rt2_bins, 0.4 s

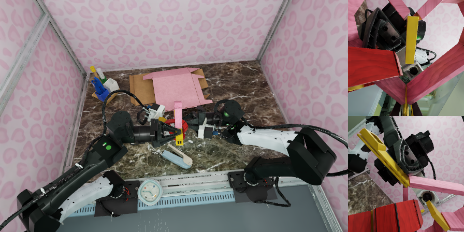R 167 6 277, -8 99 12, 57 -6 82, 5. L 110 18 309, -3 -100 -4, -2 -4 100, 10. Camera -164 39 869, 52 -2 -85, -8 -100 -3

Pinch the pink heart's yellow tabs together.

0 128 128 128 127 129 128 255 128 128 126 127 126 128 255
